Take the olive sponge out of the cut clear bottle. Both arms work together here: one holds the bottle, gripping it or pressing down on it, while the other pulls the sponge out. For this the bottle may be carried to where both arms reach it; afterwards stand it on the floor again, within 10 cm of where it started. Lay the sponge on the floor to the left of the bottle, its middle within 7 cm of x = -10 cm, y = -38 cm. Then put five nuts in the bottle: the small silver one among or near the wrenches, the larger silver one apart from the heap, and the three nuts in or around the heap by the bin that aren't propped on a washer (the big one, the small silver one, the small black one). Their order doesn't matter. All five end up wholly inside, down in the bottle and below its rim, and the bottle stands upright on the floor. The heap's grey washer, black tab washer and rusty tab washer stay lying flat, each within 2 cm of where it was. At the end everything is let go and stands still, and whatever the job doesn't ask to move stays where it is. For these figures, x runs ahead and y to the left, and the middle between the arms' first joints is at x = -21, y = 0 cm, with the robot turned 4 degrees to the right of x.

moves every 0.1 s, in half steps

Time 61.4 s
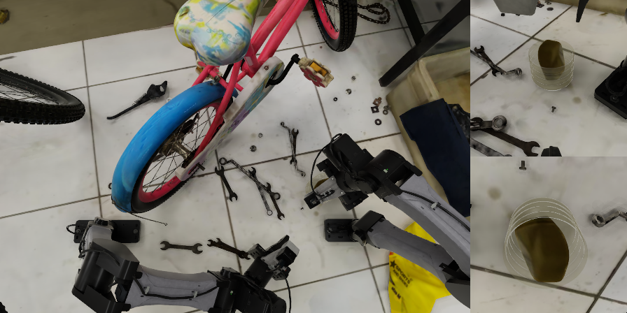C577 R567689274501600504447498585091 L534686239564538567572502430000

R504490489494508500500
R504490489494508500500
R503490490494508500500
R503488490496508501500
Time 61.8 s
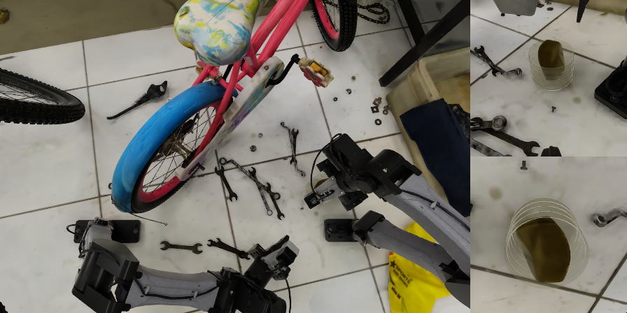C577 R567689274502600503448498585091 L534686239564538567572502430000

R503488490496508501500
R503488490495508503500
R503488490495506503500
R503488490495506503500
R503488490496506501500
R503488490496506501500
R503488490496506501500
R503488490496506501500
R503488490496506501500
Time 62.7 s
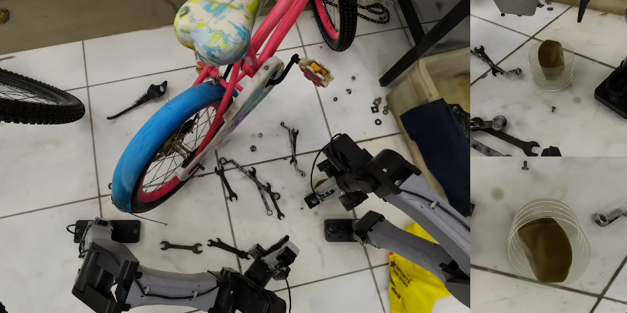C577 R568689273502600502448499586091 L534686239564538567572502430000

R502488492497506503500
R501492496497506503500
R501494496
R501496498
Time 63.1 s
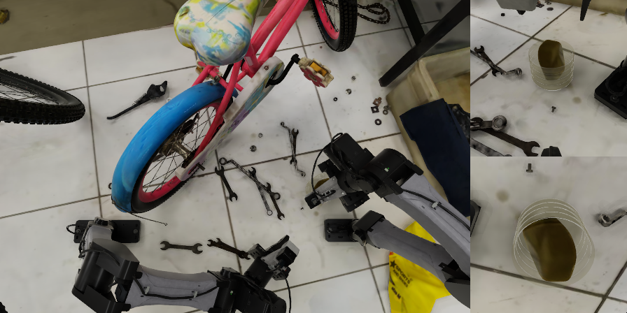C577 R568688272502600501450500586091 L534686239564538567572502430000

R500496500
R499496502
R499496502
R499496502502546501465
R499496502502592501465
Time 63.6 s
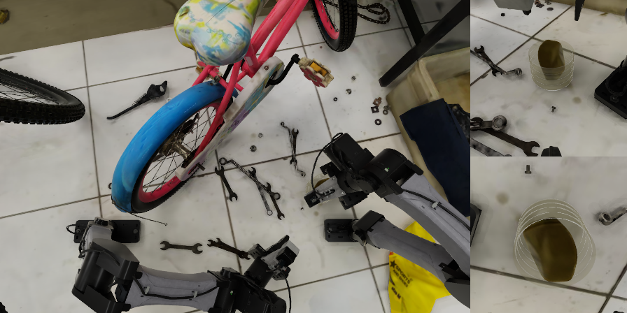C577 R568688272502600500458501591066 L534686239564538567572502430000

R499496502502630501482
R499496502502648501500
R499496502502658501500
R499496502502662501500
